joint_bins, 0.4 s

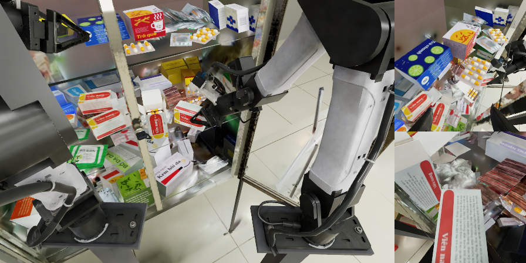R joints 22 104 42 16 -37 -31, 327 18 53, 28 78 -56, 94 -34 -1, 47. L joints 45 62 73 -80 63 65, 233 251 329, 74 -51 -43, -56 -83 3, 65. Camera -186 2 482, 72 2 -70, 2 -100 0

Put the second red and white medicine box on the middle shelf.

128 128 128 128 128 128 125 128 128 128 128 128 128 181
